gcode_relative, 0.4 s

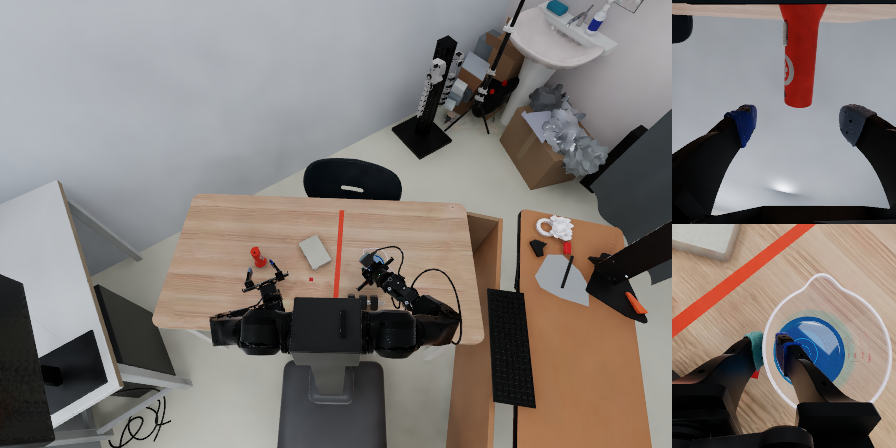R 306 -116 85, 59 41 -69, 66 -74 12, 5. L 301 265 102, 91 39 -16, -39 92 -1, 70. Camera -163 -38 1292, 47 3 -88, 2 -100 -2

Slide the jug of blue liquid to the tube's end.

T1 G91 G1 X-43.2 Y-39.2 Z0.4 A0.9 B0.2 C-15.9 S0.0
T2 G91 G1 X0.0 Y0.0 Z0.0 A0.0 B0.0 C0.0 S70.4
